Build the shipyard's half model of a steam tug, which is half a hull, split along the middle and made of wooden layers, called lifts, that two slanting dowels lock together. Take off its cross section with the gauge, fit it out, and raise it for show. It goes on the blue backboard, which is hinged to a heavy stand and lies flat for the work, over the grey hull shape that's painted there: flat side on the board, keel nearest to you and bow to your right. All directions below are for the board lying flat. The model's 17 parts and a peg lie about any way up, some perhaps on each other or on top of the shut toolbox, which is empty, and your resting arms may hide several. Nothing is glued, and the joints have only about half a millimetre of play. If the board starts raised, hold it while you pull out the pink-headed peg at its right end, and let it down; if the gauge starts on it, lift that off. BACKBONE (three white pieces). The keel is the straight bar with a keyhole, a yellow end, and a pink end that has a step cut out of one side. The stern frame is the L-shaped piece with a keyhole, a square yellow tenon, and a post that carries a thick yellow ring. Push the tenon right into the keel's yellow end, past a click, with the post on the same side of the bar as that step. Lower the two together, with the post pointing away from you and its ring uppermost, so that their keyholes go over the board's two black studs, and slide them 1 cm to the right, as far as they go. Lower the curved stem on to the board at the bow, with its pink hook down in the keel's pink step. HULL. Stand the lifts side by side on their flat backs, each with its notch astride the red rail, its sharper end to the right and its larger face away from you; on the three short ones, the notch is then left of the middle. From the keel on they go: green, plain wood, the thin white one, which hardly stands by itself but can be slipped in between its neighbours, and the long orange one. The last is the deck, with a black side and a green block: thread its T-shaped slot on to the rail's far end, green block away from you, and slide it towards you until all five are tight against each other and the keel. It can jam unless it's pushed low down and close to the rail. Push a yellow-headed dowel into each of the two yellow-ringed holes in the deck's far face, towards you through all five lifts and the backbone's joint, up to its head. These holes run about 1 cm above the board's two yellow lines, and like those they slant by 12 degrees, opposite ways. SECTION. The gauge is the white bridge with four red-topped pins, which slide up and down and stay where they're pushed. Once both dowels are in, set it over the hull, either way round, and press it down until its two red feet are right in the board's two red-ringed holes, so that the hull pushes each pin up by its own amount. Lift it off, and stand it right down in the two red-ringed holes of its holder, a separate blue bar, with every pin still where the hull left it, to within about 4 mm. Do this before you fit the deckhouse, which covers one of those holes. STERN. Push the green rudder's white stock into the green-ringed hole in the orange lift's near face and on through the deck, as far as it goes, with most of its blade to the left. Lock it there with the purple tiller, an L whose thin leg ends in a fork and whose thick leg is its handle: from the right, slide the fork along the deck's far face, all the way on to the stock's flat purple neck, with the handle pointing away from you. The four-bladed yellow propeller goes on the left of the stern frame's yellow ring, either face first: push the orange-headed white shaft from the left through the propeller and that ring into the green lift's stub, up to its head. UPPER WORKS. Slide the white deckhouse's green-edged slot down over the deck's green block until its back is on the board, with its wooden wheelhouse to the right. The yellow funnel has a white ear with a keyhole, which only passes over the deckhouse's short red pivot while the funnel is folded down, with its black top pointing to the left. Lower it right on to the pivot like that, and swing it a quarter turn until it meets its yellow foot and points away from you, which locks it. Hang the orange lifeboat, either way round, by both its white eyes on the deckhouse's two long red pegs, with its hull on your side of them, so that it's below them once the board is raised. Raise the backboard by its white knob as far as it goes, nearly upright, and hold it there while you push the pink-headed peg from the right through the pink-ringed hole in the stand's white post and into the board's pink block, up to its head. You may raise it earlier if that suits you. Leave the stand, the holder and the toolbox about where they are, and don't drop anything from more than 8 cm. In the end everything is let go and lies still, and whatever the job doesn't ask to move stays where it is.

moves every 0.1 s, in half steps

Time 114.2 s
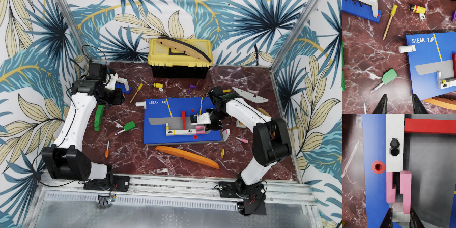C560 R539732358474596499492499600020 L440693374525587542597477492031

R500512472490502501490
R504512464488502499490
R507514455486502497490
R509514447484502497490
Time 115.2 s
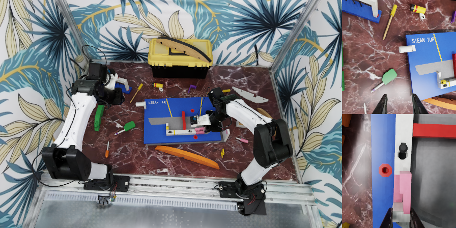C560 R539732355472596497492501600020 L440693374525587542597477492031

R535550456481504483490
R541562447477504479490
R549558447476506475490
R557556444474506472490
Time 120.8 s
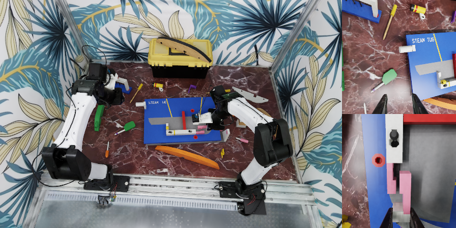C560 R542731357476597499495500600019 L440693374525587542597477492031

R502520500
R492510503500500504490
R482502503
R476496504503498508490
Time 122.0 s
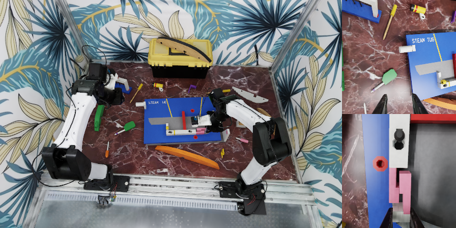C560 R541734356475597497494501600019 L440693374525587542597477492031

R493494452484500503490
R493492454484500503490
R493492454484500503490
R493490454484498503490
R493490454484498503490
R501494454484500501490
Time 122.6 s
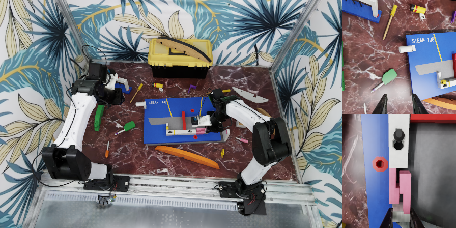C560 R541735356475597498495501600019 L440693374525587542597477492031

R509498453484502497490
R511508457486500495490
R514516461486500493490
R519526453481500489490
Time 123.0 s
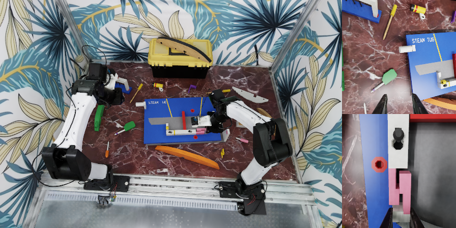C560 R541735356475597499496500600019 L440693374525587542597477492031

R524534442475500486490
R532528442475500484490
R538520441473500480490
R526518434471498486490
R513514429469496492490
R513514429469496492490
R515516429469496492490
R512514441473498492490
R511512449478498493490
R511510457482498493490
R510508463484498495490
R508508469486500495490
R506506474490500497490
R507506480492500497490
R505504486494500496490
R505504484494500496490
R505504484494500496490
R505504484494500496490
R505504484494500496490
R505504484494500496490
R505504484494500496490
R505504486494500496490
R505504486494500496490
R505504486494500496490
R505504486494500496490
R491500487496498504490
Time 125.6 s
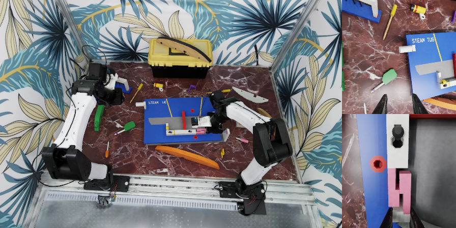C560 R541736356475597500496499600020 L440693374525587542597477492031

R477496487497494510490
R477496487497494510490
R477496487497494510490
R481500459484492507490
R486504435472492506490
R486504435472492506490
R486504435472492506490
R486504435472492506490
R505510430470492498490
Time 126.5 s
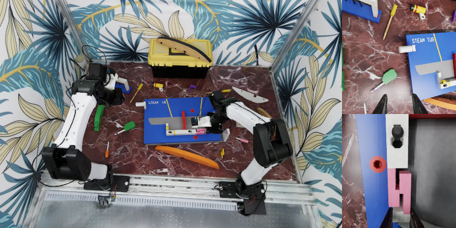C560 R541736356475597500497499600020 L440693374525587542597477492031

R521514424467494490490
R525514424467494488490
R523514424467494488490
R523514424467494488490
R520512437473496492490
R517510447477496491490
R513510453480496493490
R513510453480496493490
R511508459484496495490
R510508465486496495490
R508508471488496497490
R507506478490496497490
R503506482492496499490
R503506482492496499490
R503506484492496499490
R503506484492496499490
R503506482492496499490
R503506484492496499490
R503506482492496499490
R503506482492496499490
R503506482492496499490
R503506482492496499490
R501502492496498498490
R500500502500500500490
R500492502
R500486500
R502480502
R502474504
R507472508498496500490
R507470512
R505474510
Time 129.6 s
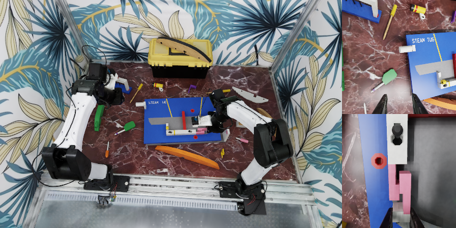C560 R542734356477597499497500600020 L440693374525587542597477492031

R503480510
R499486510
R499486510
R499486510
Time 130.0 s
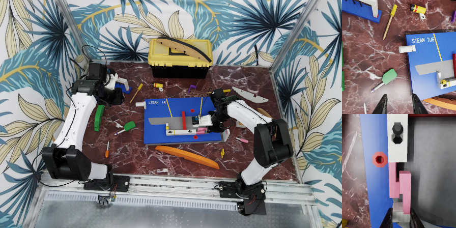C560 R543734356477597499497500600020 L440693374525587542597477492031

R499486510
R497488510
R495494510
R493496510
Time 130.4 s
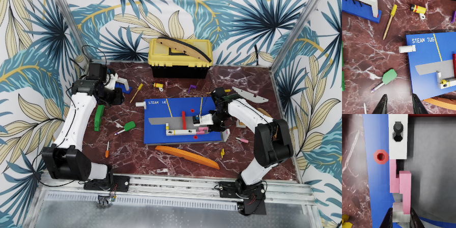C560 R543732356477597498496501600020 L440693374525587542597477492031

R493498508
R493498508
R493498508
R493498508
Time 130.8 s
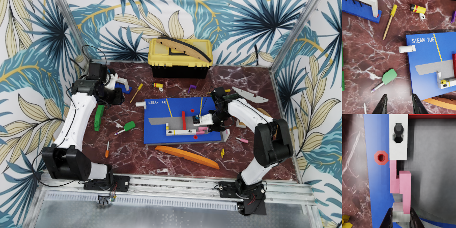C560 R543732356476597497495502600020 L440693374525587542597477492031

R495500508
R497500510
R499500510
R499500510
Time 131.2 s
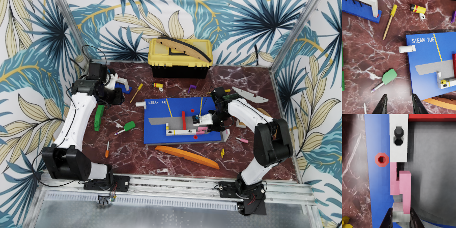C560 R543732356475597497495502600020 L440693374525587542597477492031

R501500508
R501500508
R501500508
R500500506
R502500504
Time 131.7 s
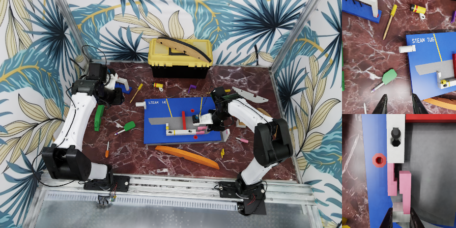C560 R542732357475597498495500600020 L440693374525587542597477492031

hold
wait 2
R500506500
R498512500
R492510501
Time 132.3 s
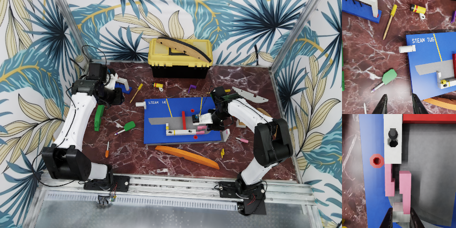C560 R542732358474597500495499600020 L440693374525587542597477492031

R486508497498500502490
R482506495498500504490
R478504497498500506490
R482502497498500506490
